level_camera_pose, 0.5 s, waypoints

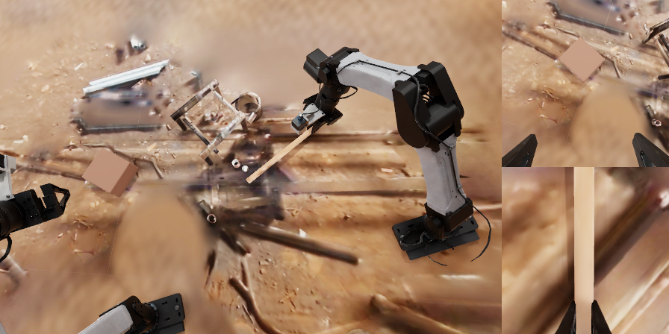R 73 832 408, -32 91 -28, -63 2 77, 15. L -517 546 137, -12 87 48, 97 0 26, 94. Camera 855, -13 94 33, 99 14 0
R518708352468591472437502577015 L371636284488587548597500526094

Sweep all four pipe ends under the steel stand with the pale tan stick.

R516706354476595483438498579000
